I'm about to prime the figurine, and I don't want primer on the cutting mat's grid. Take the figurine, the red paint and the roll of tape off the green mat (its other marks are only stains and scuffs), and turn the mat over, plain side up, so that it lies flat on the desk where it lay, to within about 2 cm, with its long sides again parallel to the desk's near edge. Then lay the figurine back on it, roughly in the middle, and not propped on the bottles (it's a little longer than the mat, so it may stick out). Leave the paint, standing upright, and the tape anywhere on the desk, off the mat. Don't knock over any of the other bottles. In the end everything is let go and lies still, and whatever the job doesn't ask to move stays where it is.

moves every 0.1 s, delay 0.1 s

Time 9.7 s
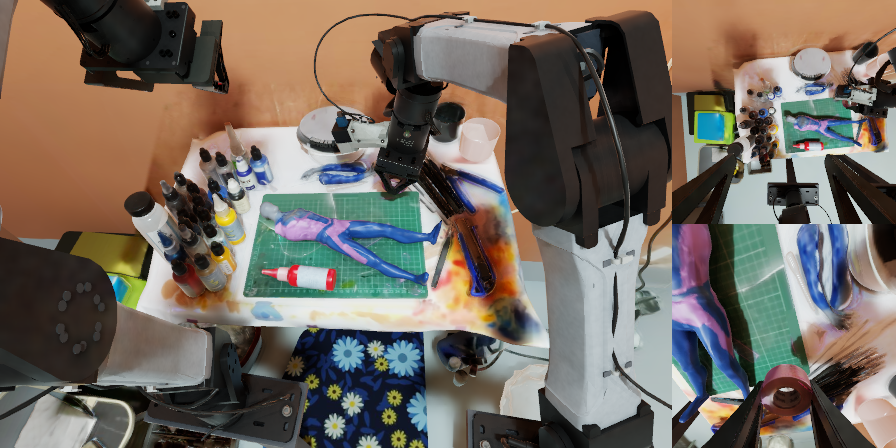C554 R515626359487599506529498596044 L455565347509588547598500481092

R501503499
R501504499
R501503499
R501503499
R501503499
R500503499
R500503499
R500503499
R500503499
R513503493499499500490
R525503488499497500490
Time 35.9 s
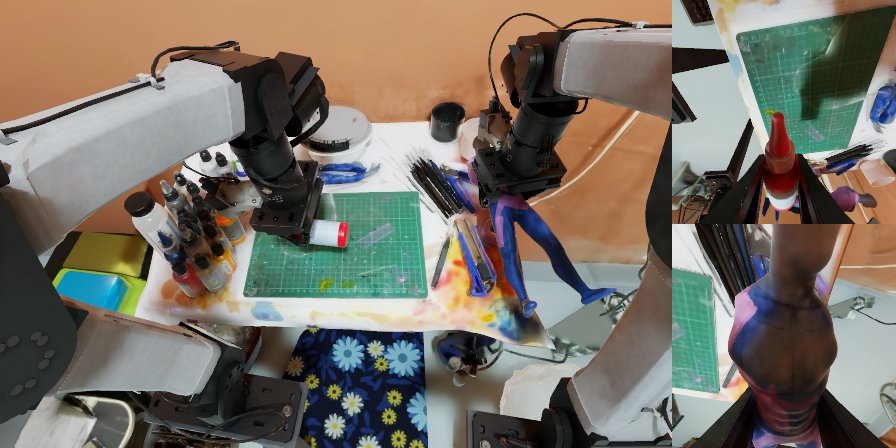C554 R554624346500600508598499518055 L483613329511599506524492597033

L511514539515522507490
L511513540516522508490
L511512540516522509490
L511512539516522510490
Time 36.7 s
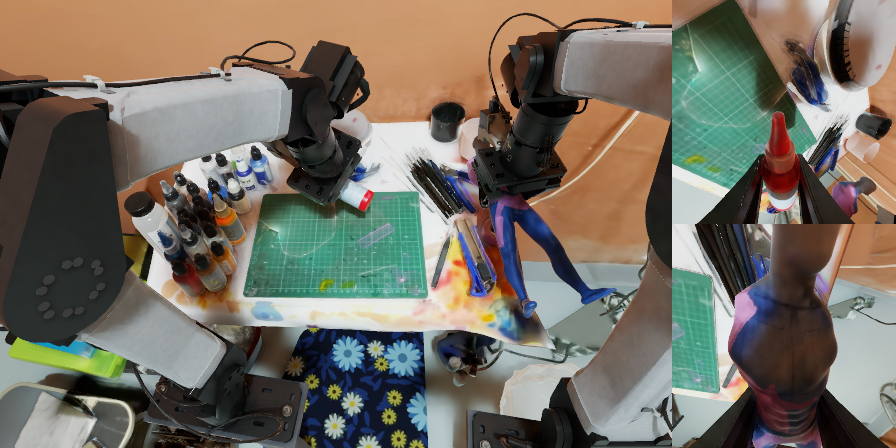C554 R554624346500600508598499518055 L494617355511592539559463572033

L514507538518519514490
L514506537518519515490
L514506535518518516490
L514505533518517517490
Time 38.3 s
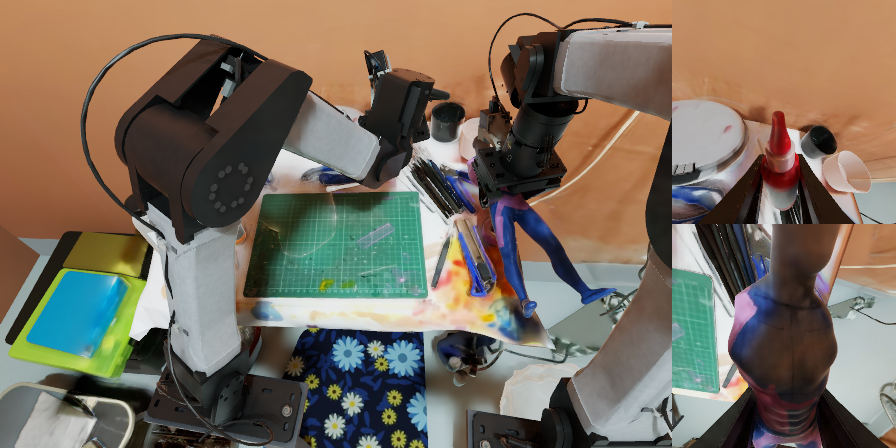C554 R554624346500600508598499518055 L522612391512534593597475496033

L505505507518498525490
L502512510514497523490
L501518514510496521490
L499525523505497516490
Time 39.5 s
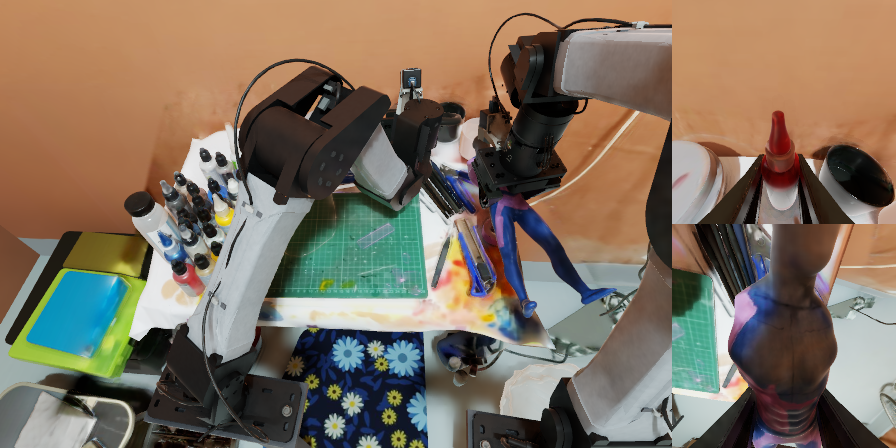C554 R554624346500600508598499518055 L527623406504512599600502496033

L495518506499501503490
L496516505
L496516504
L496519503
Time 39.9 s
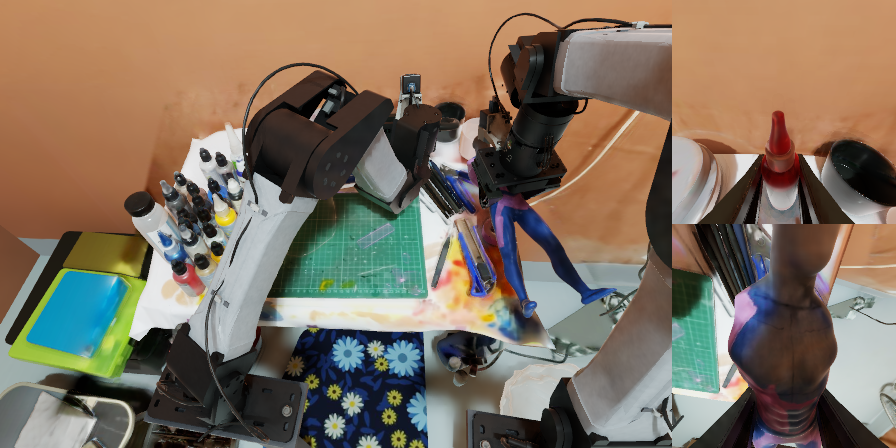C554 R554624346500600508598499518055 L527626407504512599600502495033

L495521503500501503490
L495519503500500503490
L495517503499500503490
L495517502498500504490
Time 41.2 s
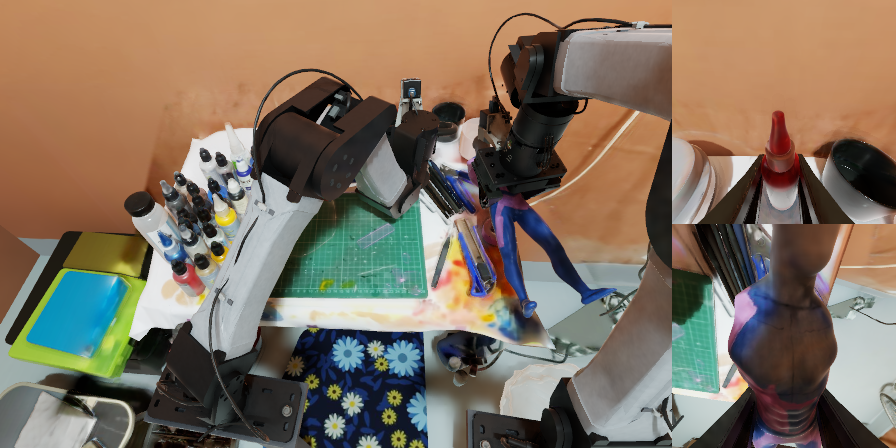C554 R554624346500600508598499518055 L527628408505509599600502494033

L495514499497499502490
L495514499497499502490
L495514499497499502490
L495514499497499502490
L495514499497499502490
L495514499497499502490
L495514498497499501490
L494514498497499501490
L496509498497499501490
L497505498497499501490
L497505498497499501530
L497504498497499501530
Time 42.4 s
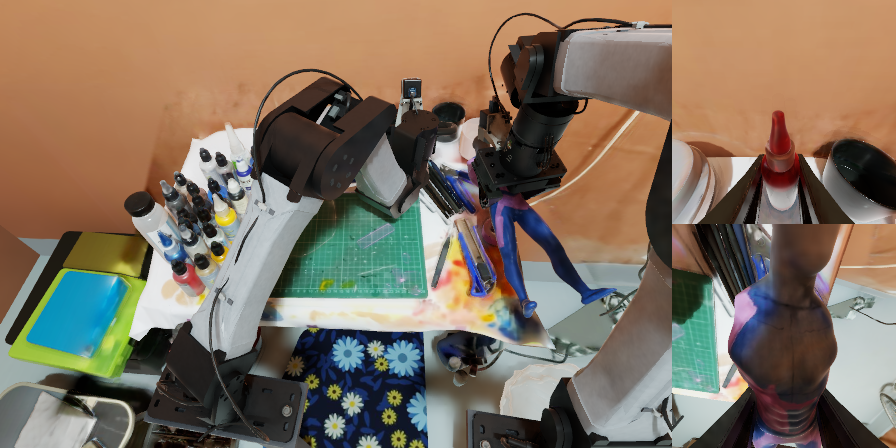C554 R554624346500600508598499518055 L527628408506510599600504494039

L498500498499499500517
L502490498
L504489497502500498500
L504489497502500498500
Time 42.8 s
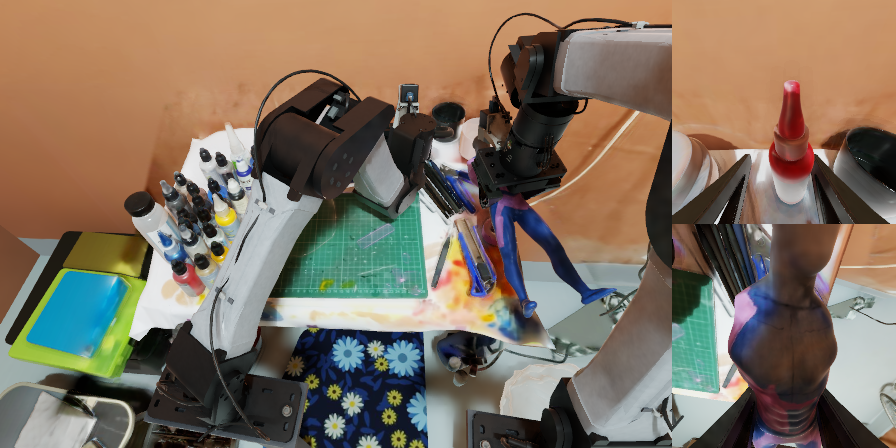C554 R554624346500600508598499518055 L526632408504514599600506495061

L504483486502500498500
L503477475
L501463465502500497500
L504445460505500495500
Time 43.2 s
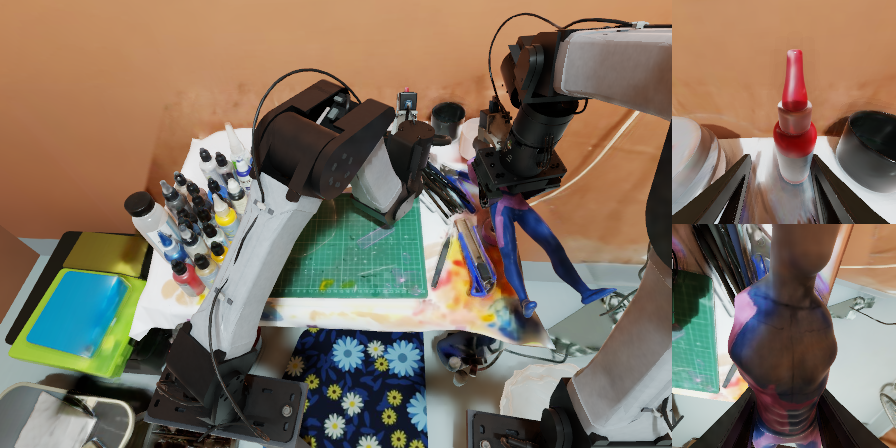C554 R554624346500600508598499518055 L524634404504517598599509494061

L504432464506499494500
L501429469505498495500
L499436478503498497500
L498442483502499499500
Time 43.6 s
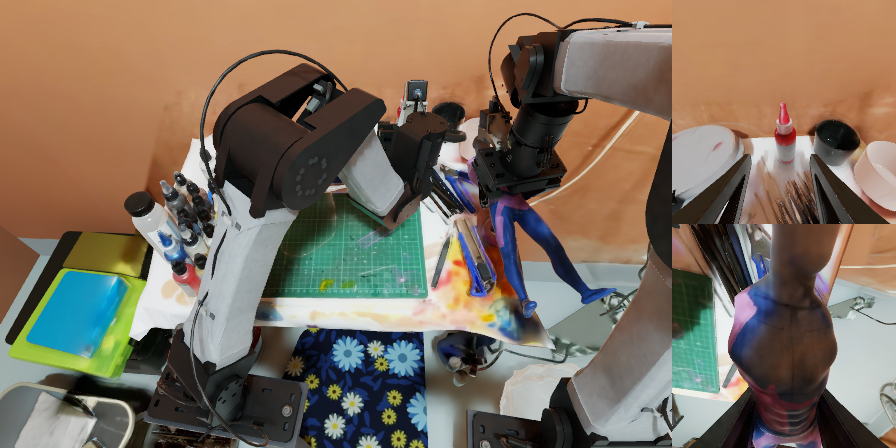C554 R554624346500600508598499518055 L526619393506516599599509493061

L499463491498501505500
L501479497496503510500
L504491502494506515500
L507492507494508516500
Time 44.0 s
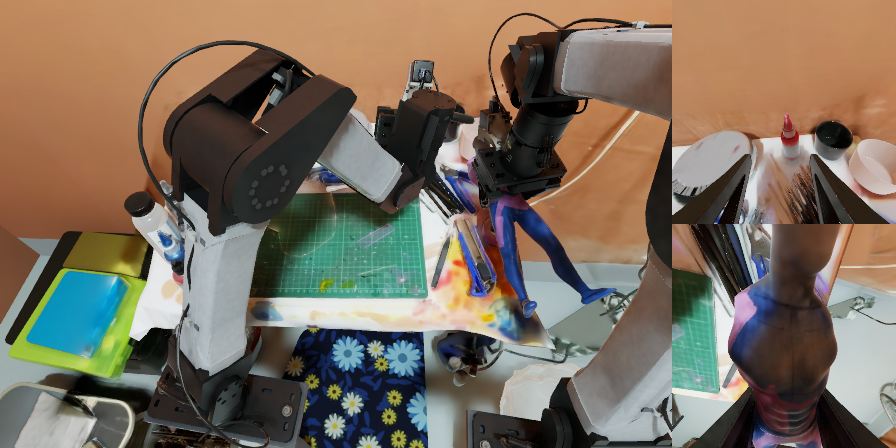C554 R554624346500600508598499518055 L524614389505524597598518491061

L510486510495510515505
L507485512495510515505
L505488511494511515500
L505489510494511515500
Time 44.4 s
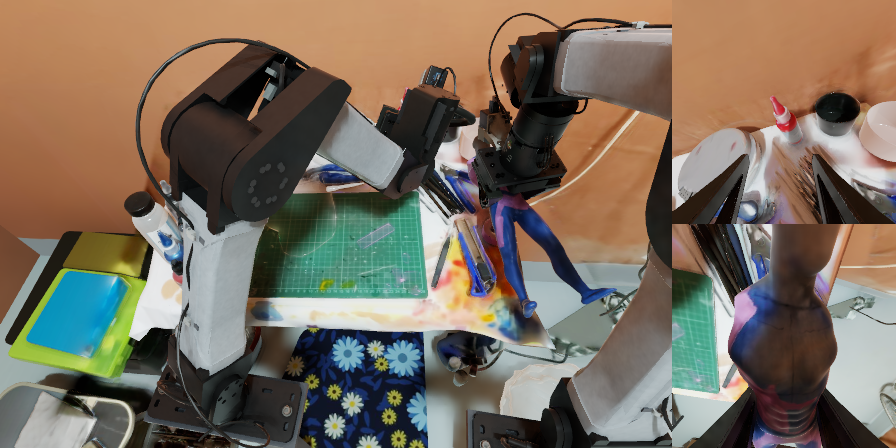C554 R554624346500600508598498518055 L525620390507539592590537478066

L504490509493512515500
L504491508493513515500
L502492506492513514500
L502493505491513514500
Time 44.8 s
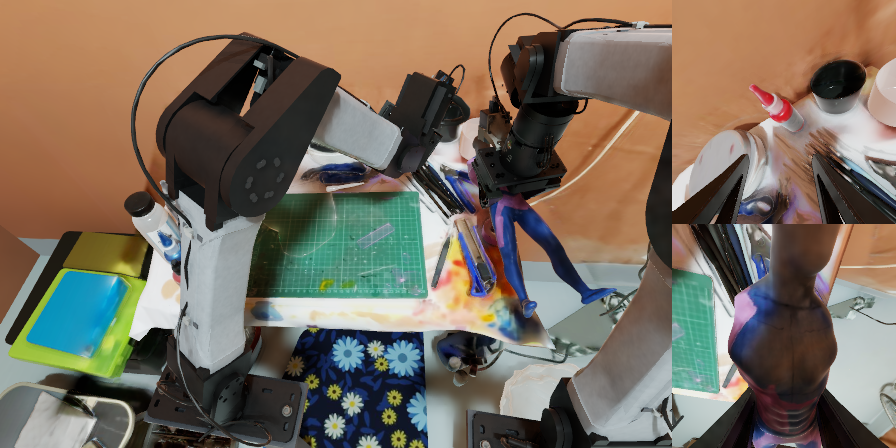C554 R554624346500600508598498518055 L523625390507554584578549462066

L501494503490514513506
L501494503490514513506
L499496501490515512500
L498496500489515511500
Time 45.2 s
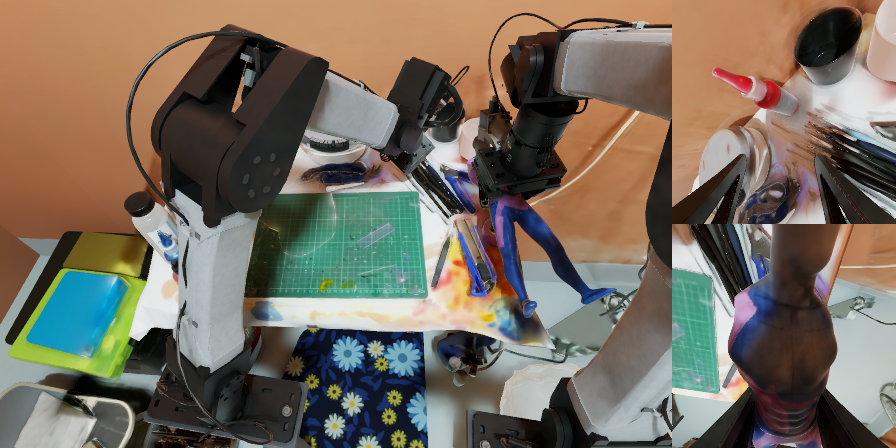C554 R554624346500600508598498518055 L520628388506568573563554444071

L497498497488515511500
L496497495487516510500
L496497493486516509505
L495498492486516509505
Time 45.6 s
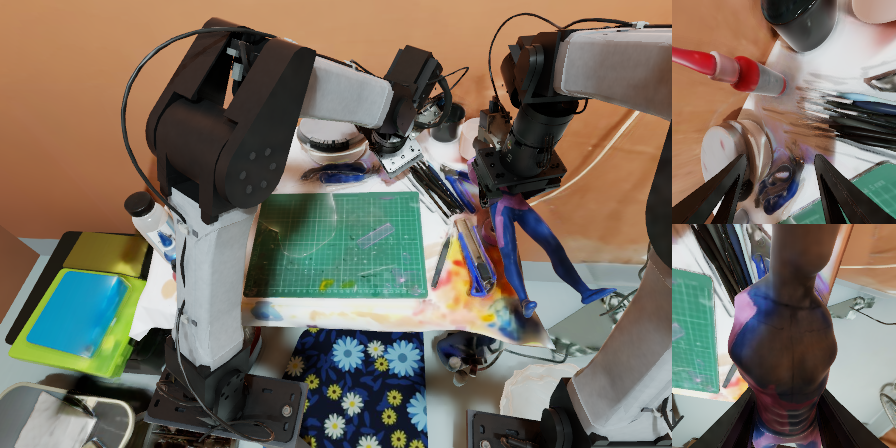C554 R554624346500600508598498518055 L515631384503581558546550427072

L495496491486516507500
L495495489485517506500
L494493486484517505500
L494492485484517504500
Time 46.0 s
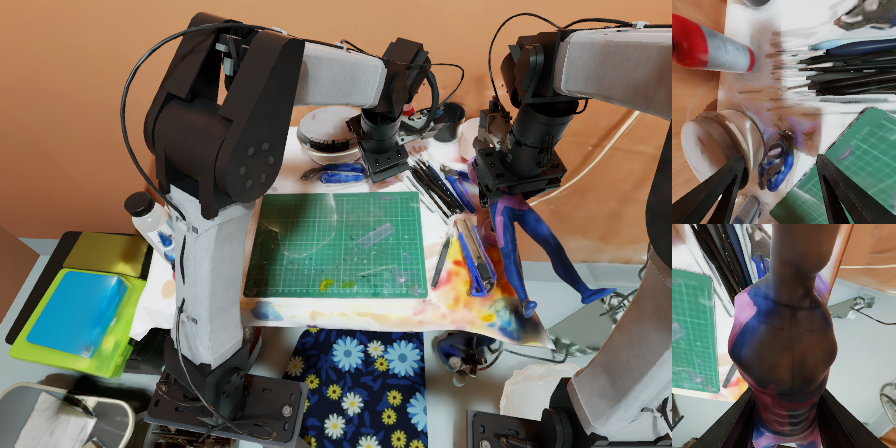C554 R554624346500600508598498518055 L509632377499592539530537412075

L494490483483516502505
L494488482483516501505
L494485480483516499500
L495483479482516498500
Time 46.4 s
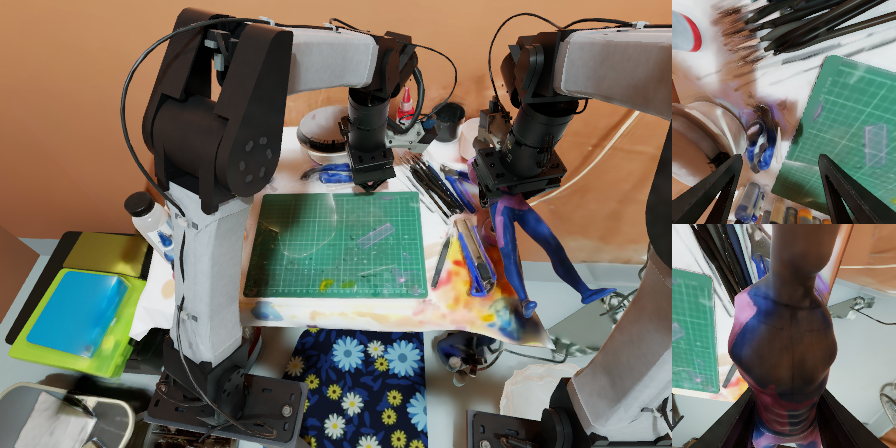C554 R554624346500600508598498518055 L503630368497599517515517403079

L495481477482515496500
L496479477482515495500
L497487481484513494505
L500494487487511493505
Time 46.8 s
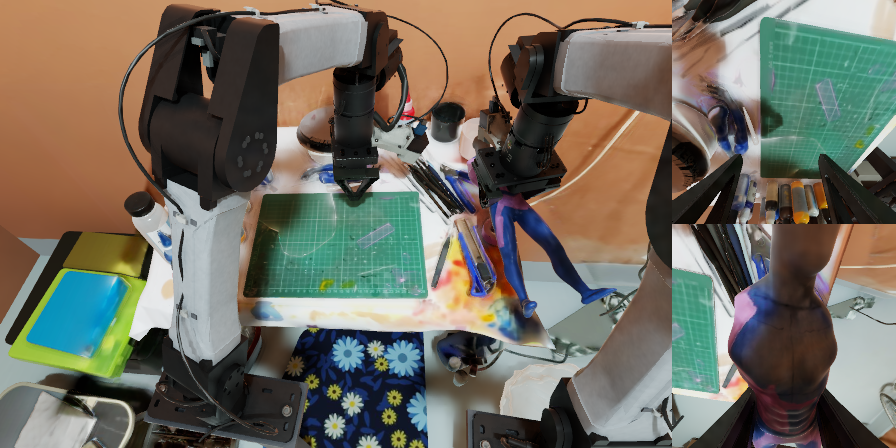C554 R554624346500600508598498518055 L498624358496600493502493400081

L502508496492508494500
L504515502495506495500
L505517504498504496500
L505516504499502497500
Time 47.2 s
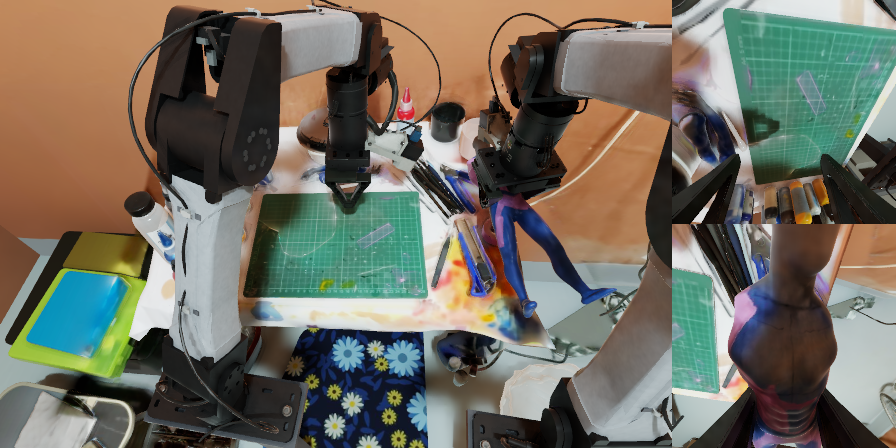C554 R554624346500600508598498518055 L497626356498599483495483402084

L503514502
L501513500
L501513500
L501512500
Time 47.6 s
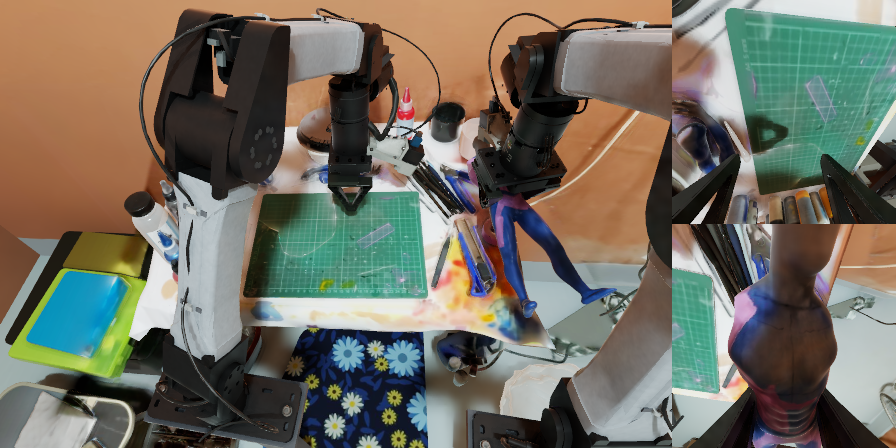C554 R554624346500600508598498518055 L498630357499599484494484402084

L501512500
L500512500
L500510499
L500507499
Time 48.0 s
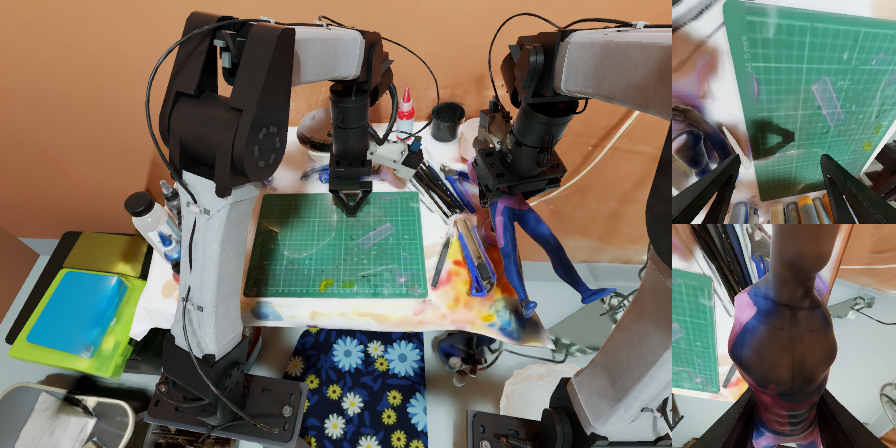C554 R554624346500600508598498518055 L498633358499599484494483402084

L501505498
L501504499
L501504499
L501503499
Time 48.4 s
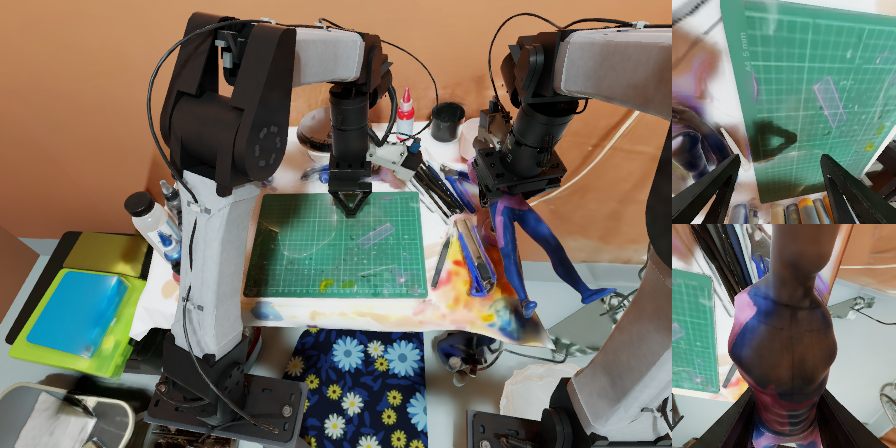C554 R554624346500600508598498518055 L498634358499599483494483402084

L501503498
L501502499
hold
hold
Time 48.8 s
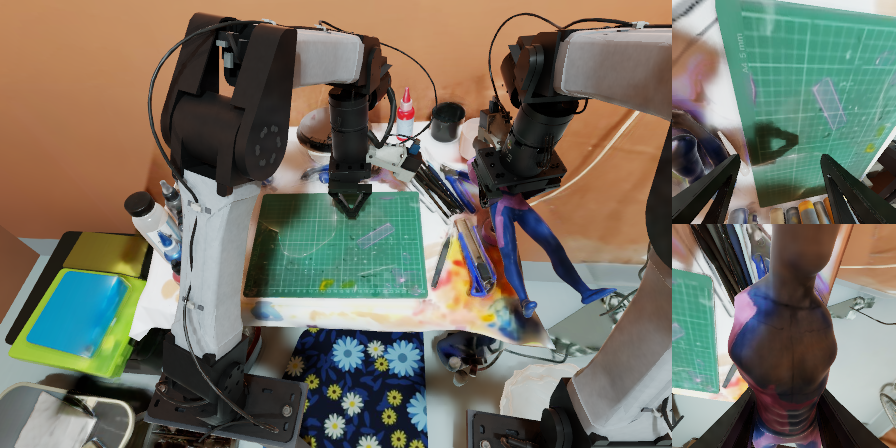C554 R554624346500600508598498518055 L498635358500598482493482402084

hold
hold
L500504501
L500508501
L499511499
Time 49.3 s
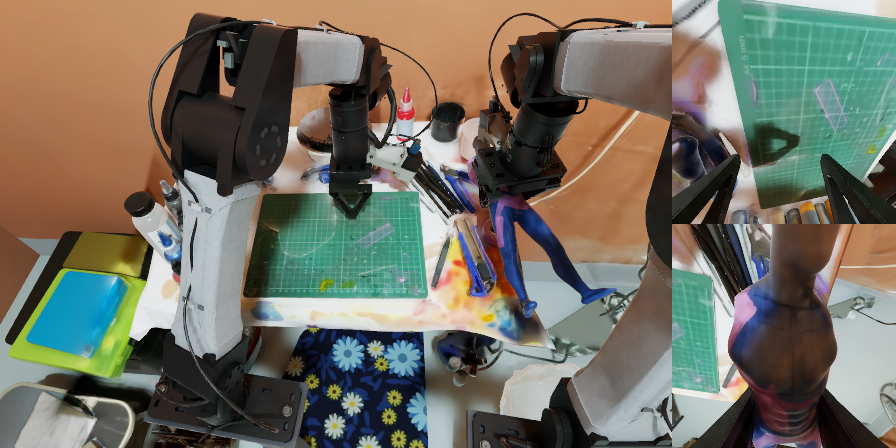C554 R554624346500600508598498518055 L498635358500599483493483402084

L499512498
L499510499
L499508499
L499508499
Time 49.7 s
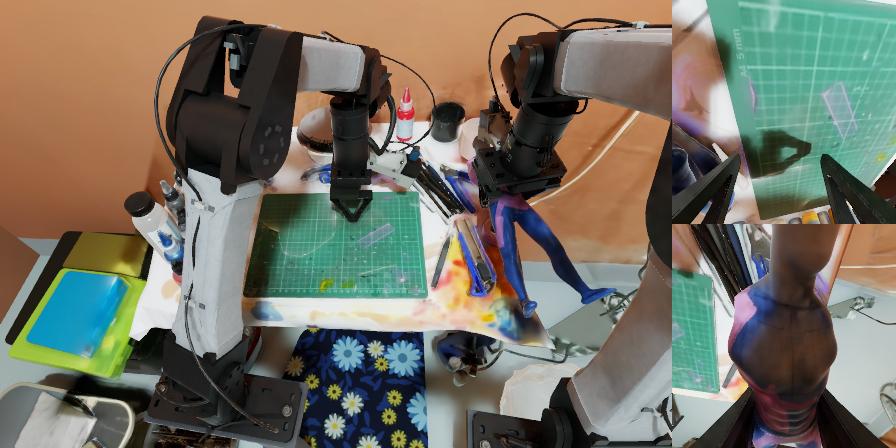C554 R554624346500600508598498518055 L498639358500598483493483402084

L499508499
L499510499
L499510499
L499509499
L498509498
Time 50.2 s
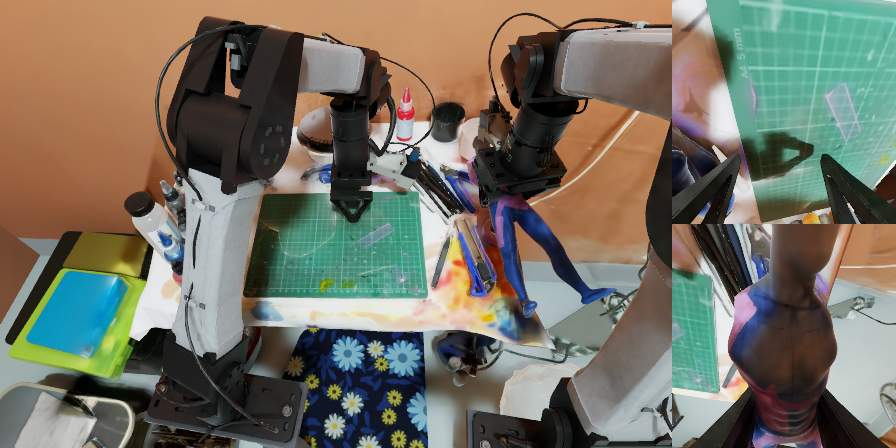C554 R554624346500600508598498518055 L498639358500599483493483402084

L498509498
L498509498
L498509498
L498509498
L498509498
L498509498
L498509498
L498509498
L498509498
L498509498
L499507496
L501506494
L502504491
L503502488
L502502484
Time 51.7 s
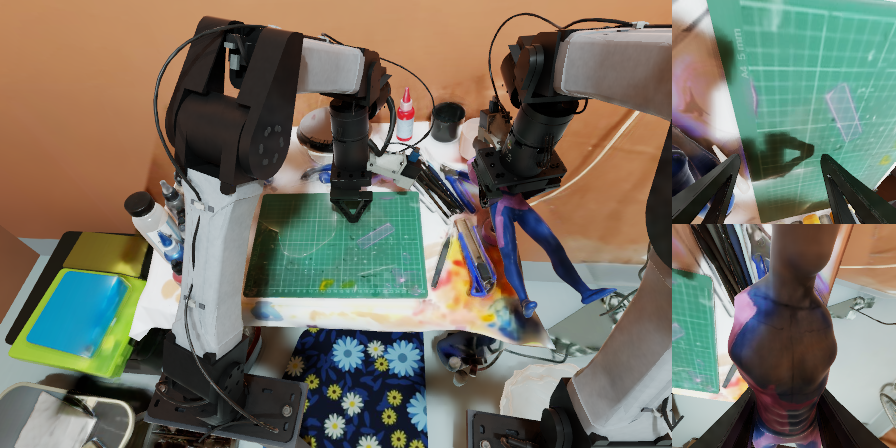C554 R554624346500600508598498518055 L498640358501599484493484402084

L501502481
L502501477
L502501475497500502500
L503501474497499501500
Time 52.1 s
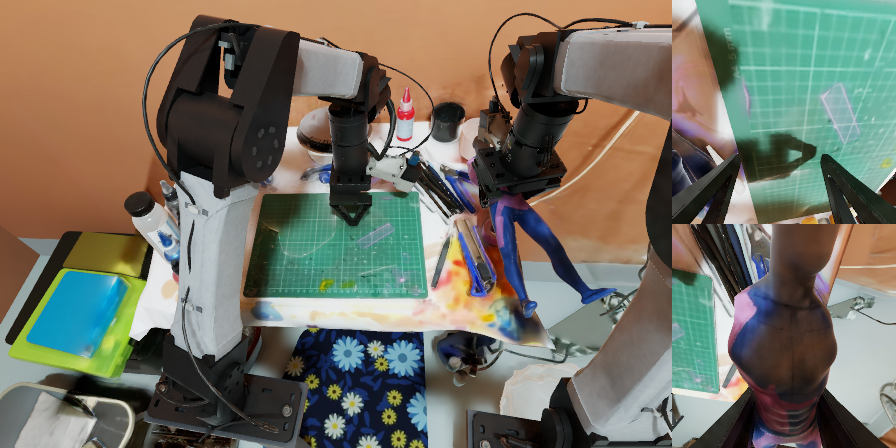C554 R554624346500600508598498518055 L498640357501599486492486401084

L503500471496499501500
L503500470495499501500
L503500470495499501500
L503500471495499501500
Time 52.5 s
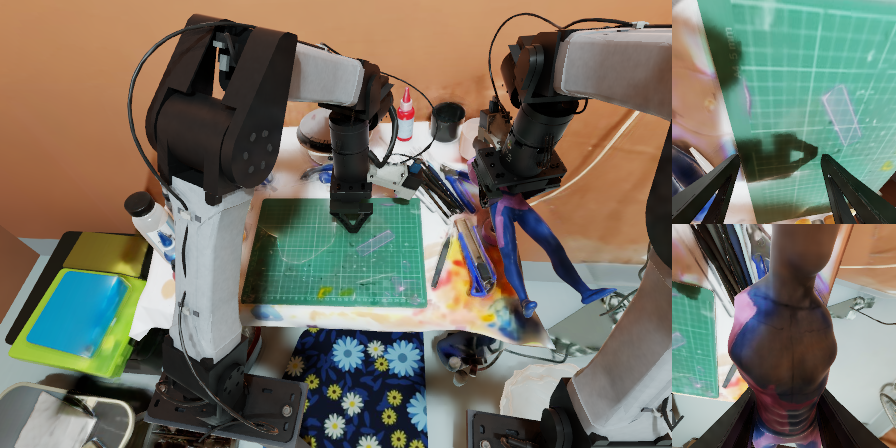C554 R554624346500600508598498518055 L498640353501599487492487401084

L504500471495499501500
L504500471496499500500
L504500471496499500500
L504497473495499500500
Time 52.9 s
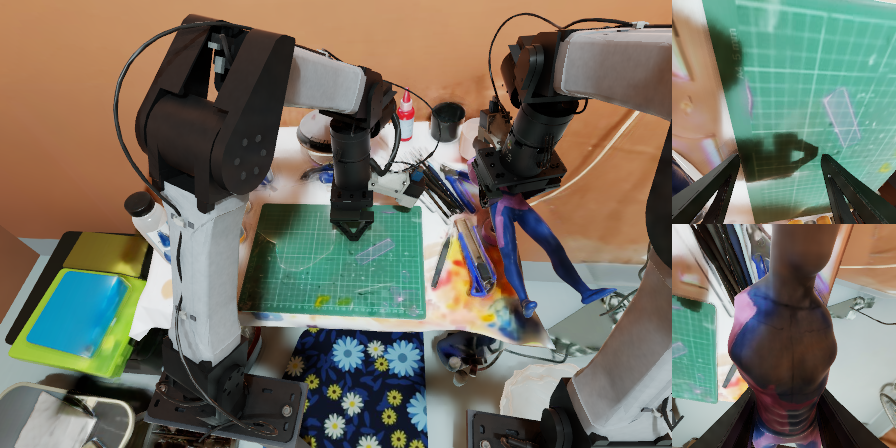C554 R554624346500600508598498518055 L498640349500599487492487401084

L503493477495499500500
L503479484495499500500
L503465489496499500500
L506456494502499499500
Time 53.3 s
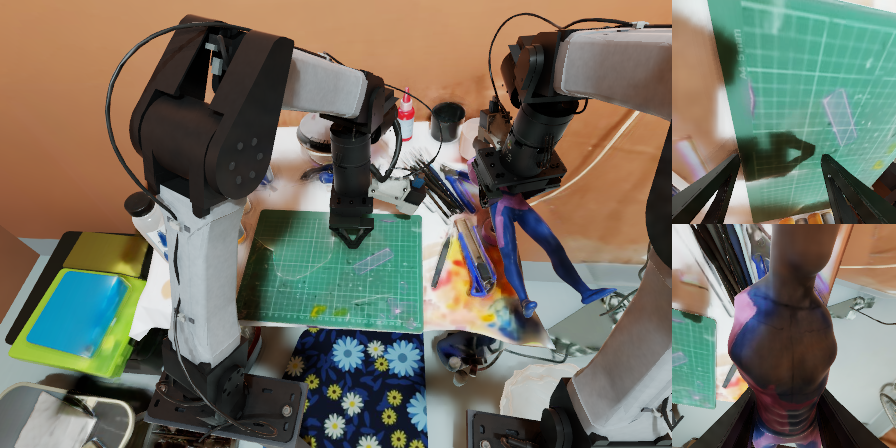C554 R554624346500600508598498518055 L497639343498598481492481402084

L512450504511499496500
L511455494519499496500
L508464484525499496500
L502476471526498498500
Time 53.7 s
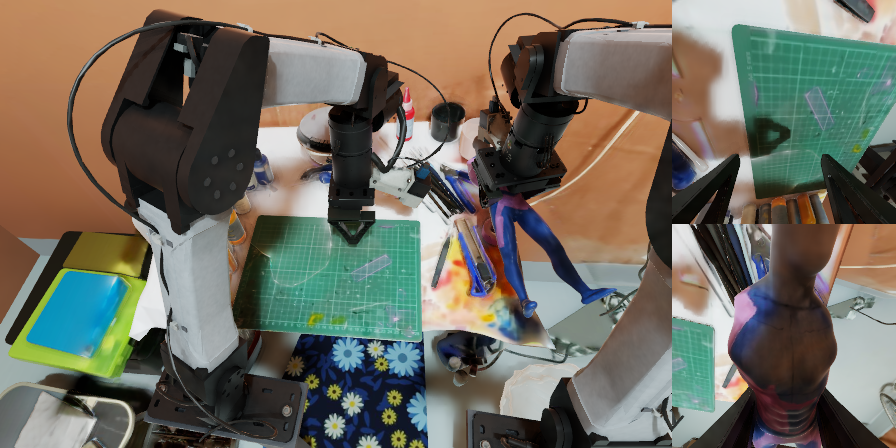C554 R554624346500600508598498518055 L499629340501599488491488401084

L497484466525497501500
L495488467526495501494
L494488469527494501494
L493487471528493500495
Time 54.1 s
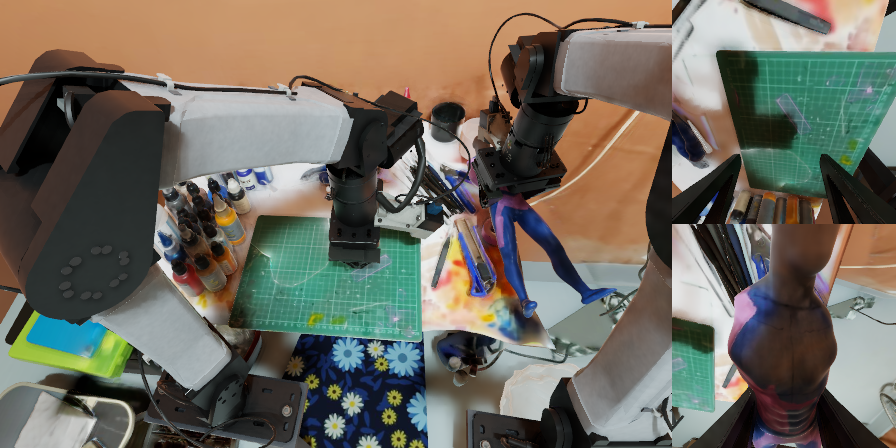C554 R554624346500600508598498518055 L500627328503599513487513402081

L494487473529492499500
L494487474530492498500
L494486476530491497500
L494485478531490496495
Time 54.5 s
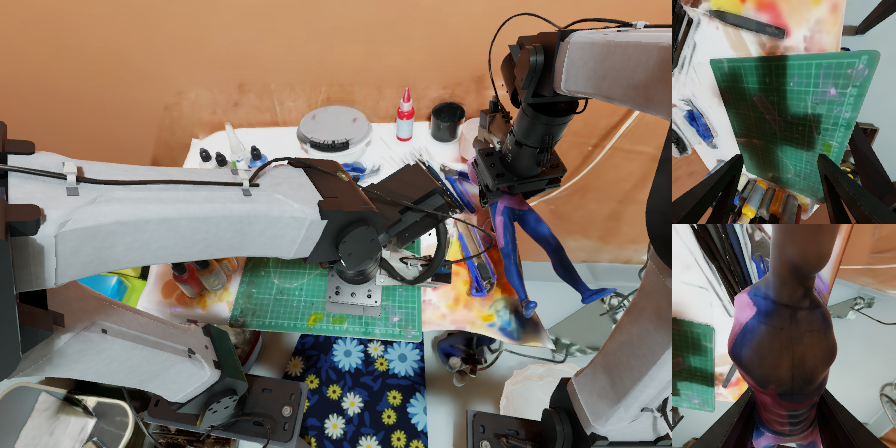C554 R554624346500600508598498518055 L500627314504593536483537408078

L494484479532489494495
L493484479532489493500
L495484480533489490500
L499495484529490488500
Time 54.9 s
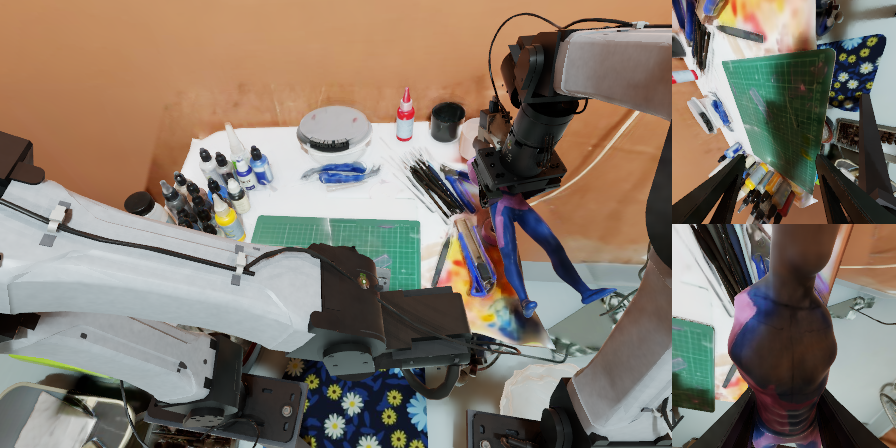C554 R554624346500600508598498518055 L498626302502581559480558421074

L502505486525490485500
L502517494517492485500
L502522500512493487500
L503517504508495489500
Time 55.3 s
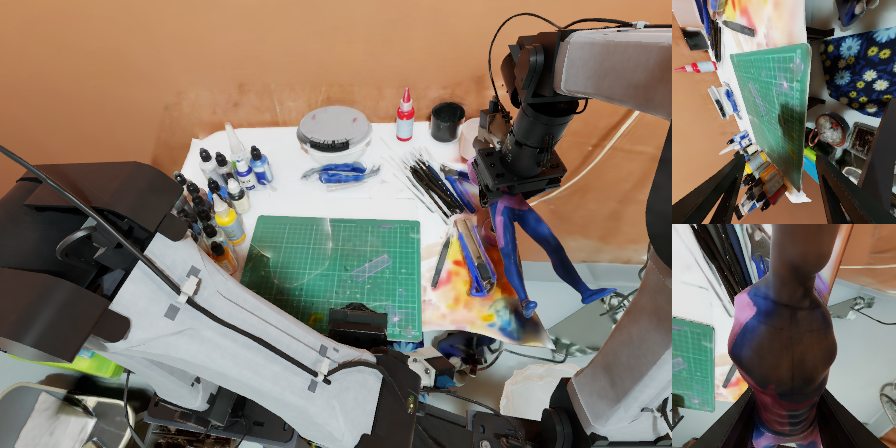C554 R554624346500600508598498518055 L497633296501567574485573434074

L504512508506498492500
L504509512505500493500
L503506514506501496500
L501503515506501499500
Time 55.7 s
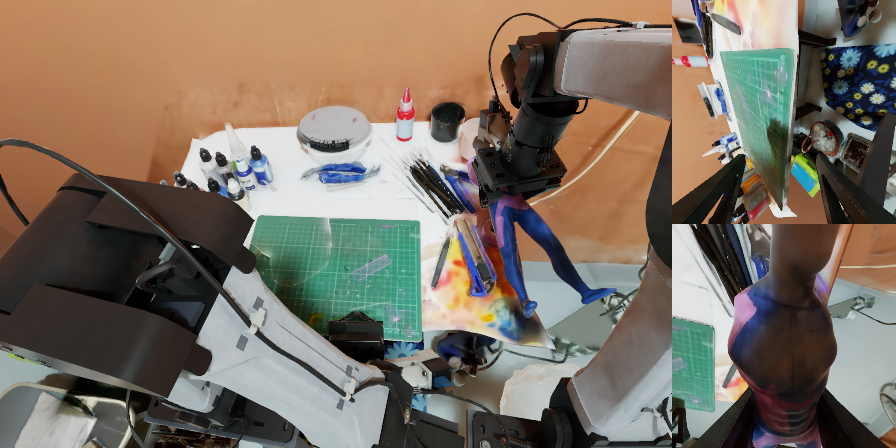C554 R554624346500600508598498518055 L498640297503566575494575434073

L502499511506502500500
L502497510506502500500
L503497511506502499500
L503497512505502499500
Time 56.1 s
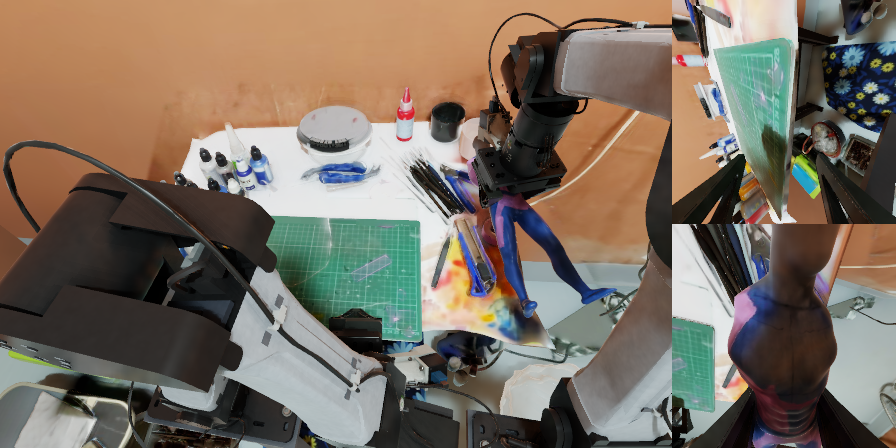C554 R554624346500600508598498518055 L498643299503566575493575434073

L502497512505502500500
L502497512505502500500
L502496510506502500500
L501494508506501500500
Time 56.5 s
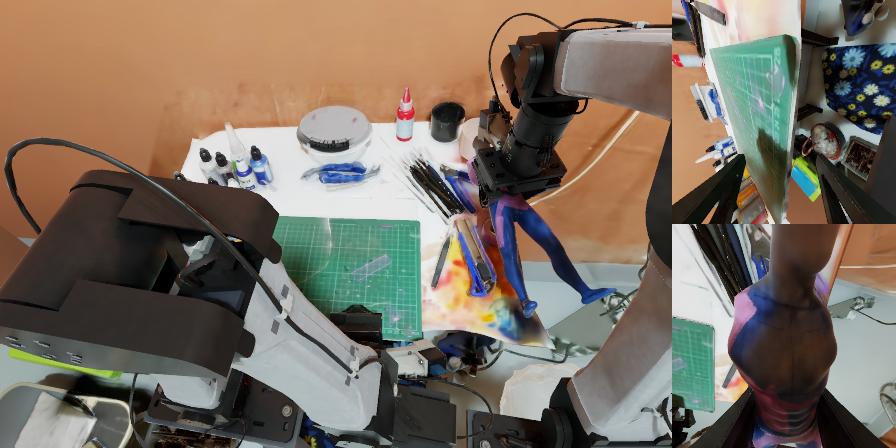C554 R554624346500600508598498518055 L498645302503566575493575434073

L502493506506501499500
L503492506505501498500
L503492506505501498500
L502492505505501498500
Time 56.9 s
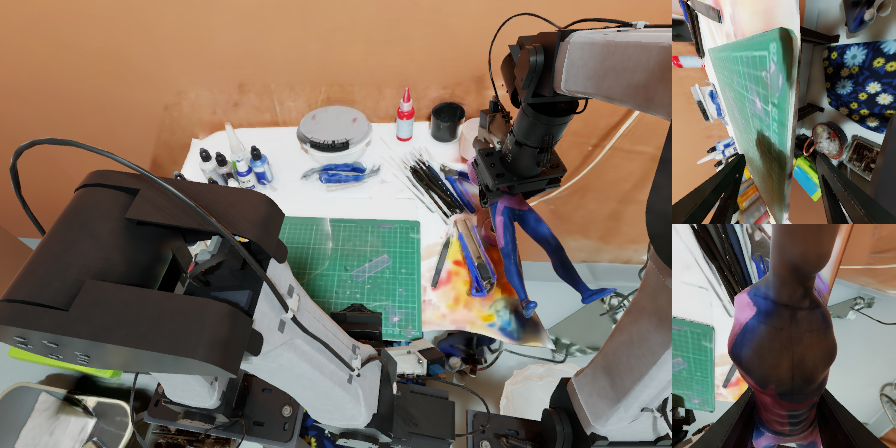C554 R554624346500600508598498518055 L498645302503566575492575435073

L503493504504500498500
L503495502503500498500
L503496501
L502497500
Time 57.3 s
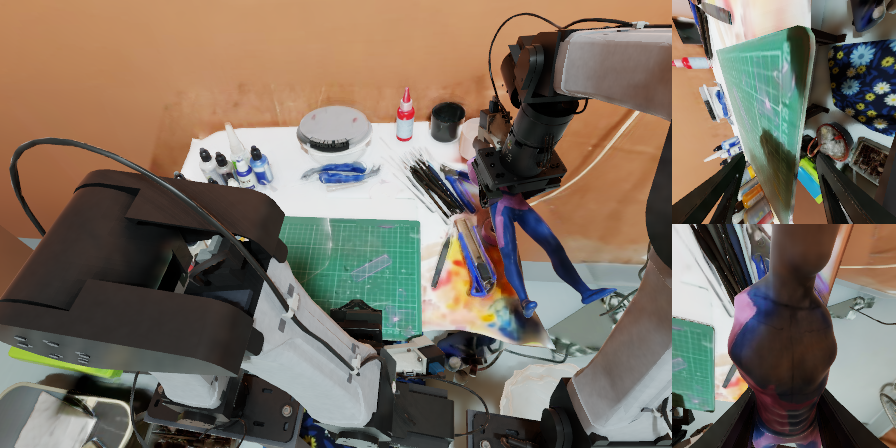C554 R554624346500600508598498518055 L498644304503563578491578438073

L502499499
L502499499
L502499499
L502499499
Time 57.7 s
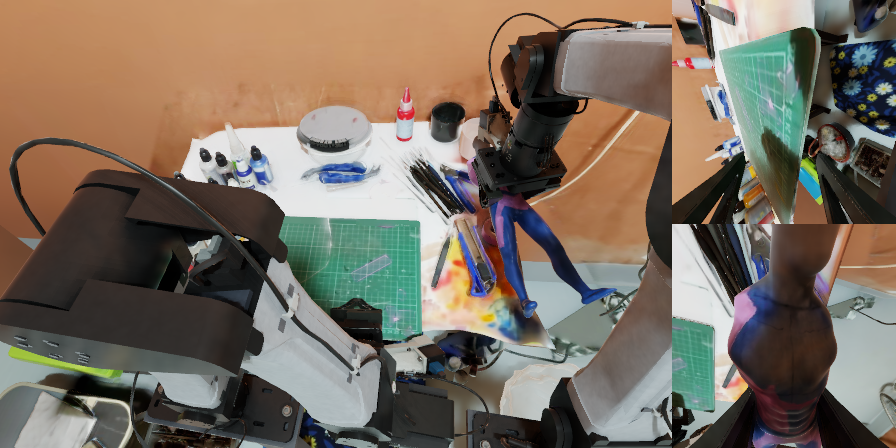C554 R554624346500600508598498518055 L498644304504562578492578438073

L502500499
L502500499
hold
hold
